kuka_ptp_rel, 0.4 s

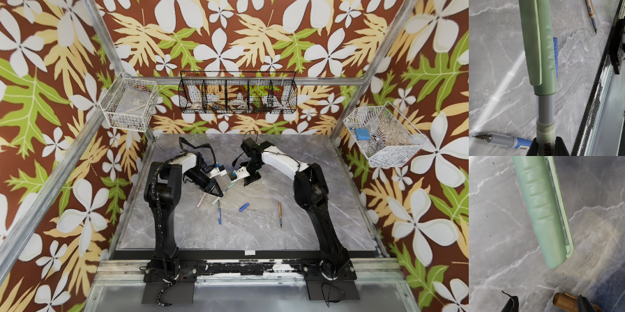R joints 33 135 117 -63 -16 -83, 386 7 61, -4 32 -95, 89 43 10, 40. L joints -9 123 85 -73 51 42, 302 125 76, -35 -72 -60, -49 -41 77, 10. Camera -119 67 884, 63 -1 -78, -1 -100 0

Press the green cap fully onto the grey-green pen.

R: PTP_REL {A1 0.75, A2 -0.95, A3 -0.99, A4 2.23, A5 -0.31, A6 -2.24}
R: GRIP(40.0)
L: PTP_REL {A1 0.00, A2 0.00, A3 0.00, A4 0.09, A5 0.00, A6 0.00}
L: GRIP(0.0)
